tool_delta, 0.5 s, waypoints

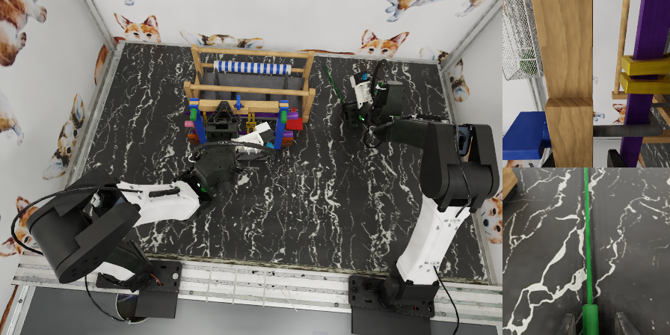R 311 783 552, -23 65 73, 95 0 31, 28. L -59 595 406, 0 0 100, -1 100 0, 33. Camera 801, 1 92 40, 100 -1 0

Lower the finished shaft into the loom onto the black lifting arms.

R498496502500499500497 L506494503501502498497
